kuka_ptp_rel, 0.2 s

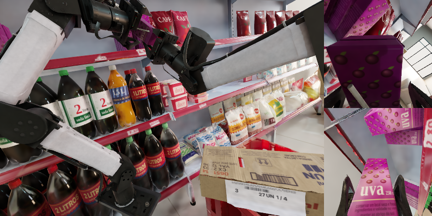R joints 65 117 100 60 -7 104, 220 219 925, 19 70 69, 6 69 -72, 44. L joints -31 57 103 -51 -23 -43, 229 242 957, 99 -13 -6, -6 -74 67, 90. Camera -210 -28 813, 83 48 -28, 45 -88 -19

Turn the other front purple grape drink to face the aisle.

R: PTP_REL {A1 -0.95, A2 0.64, A3 0.77, A4 -0.07, A5 -0.66, A6 0.68}
R: GRIP(19.0)
L: PTP_REL {A1 -3.21, A2 -0.70, A3 0.18, A4 -0.55, A5 -3.54, A6 0.00}
L: GRIP(91.7)
